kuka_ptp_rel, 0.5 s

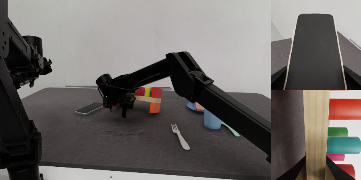R joints 55 154 130 -23 66 -46, 473 97 75, 90 -30 -31, 30 -9 95, 20. L joints 19 62 34 7 -21 -29, 311 480 194, 70 63 -34, 72 -60 35, 75. Camera -355 3 346, 96 10 -27, 10 -99 0

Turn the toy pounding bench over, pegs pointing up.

R: PTP_REL {A1 0.02, A2 0.22, A3 0.35, A4 -0.16, A5 0.03, A6 0.03}
R: GRIP(0.0)
L: GRIP(33.8)
